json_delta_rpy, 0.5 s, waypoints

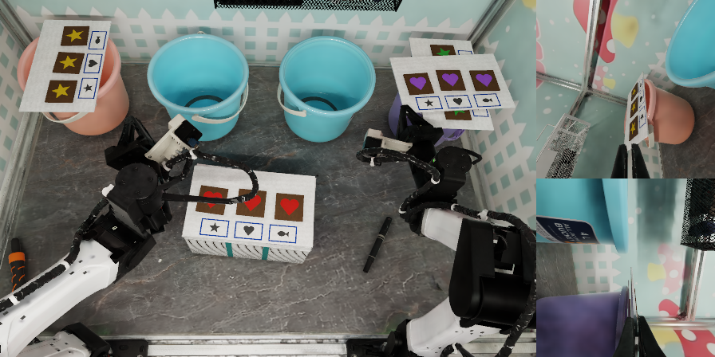R 478 -330 189, 99 15 0, 0 0 100, 3. L 382 212 270, 95 32 -3, 9 -37 -93, 0. Camera 3 -1 873, 42 -4 -91, -1 -100 5

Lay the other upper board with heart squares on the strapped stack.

{"right": {"position": {"x": -1.3, "y": 2.1, "z": 11.4}, "rotation": {"roll": 0.0, "pitch": -0.1, "yaw": 0.0}, "grip": 0.00}, "left": {"position": {"x": 37.9, "y": 140.6, "z": -41.5}, "rotation": {"roll": 22.2, "pitch": 6.1, "yaw": 13.4}}}
